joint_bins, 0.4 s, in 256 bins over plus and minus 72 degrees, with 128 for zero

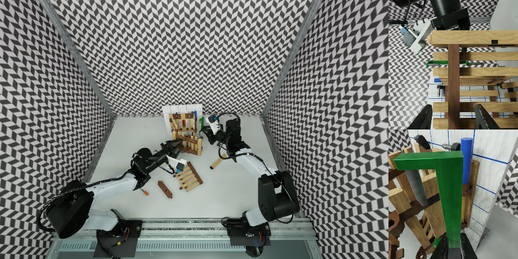R joints 14 88 57 14 -33 -9, 419 -104 243, 65 72 -26, 74 -67 0, 12. L joints -38 80 36 47 13 93, 316 11 256, 63 -77 3, 4 0 -100, 44. Camera -113 -59 887, 63 1 -77, 0 -100 -1

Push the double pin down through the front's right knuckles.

128 128 128 128 128 128 0 127 131 130 128 127 128 122
